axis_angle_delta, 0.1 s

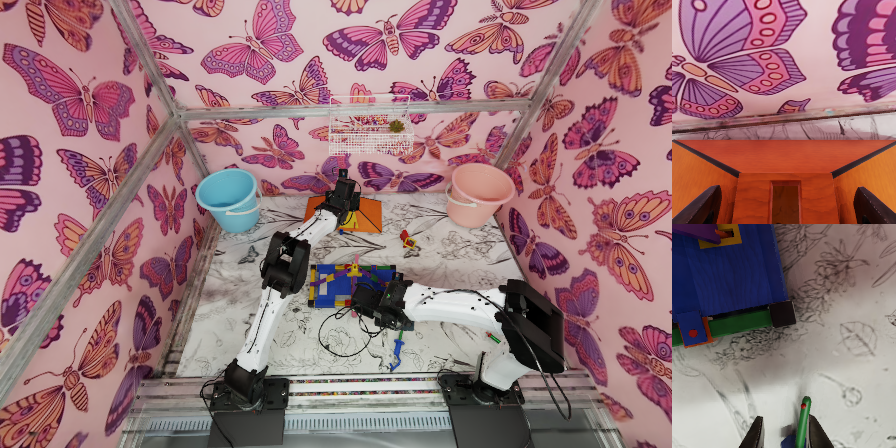R 178 -100 72, 31 -24 -92, -22 -96 17, 23. L 634 38 115, 86 -9 -50, -10 -99 -1, 77. Camera -118 65 872, 63 0 -78, -2 -100 -2

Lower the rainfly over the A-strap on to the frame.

right position: -2.3 -0.5 0.0; rotation: 0.65 0.63 -0.43 13.6; gripper: 2.3
left rotation: 0.37 0.92 -0.09 0.1; gripper: 7.7
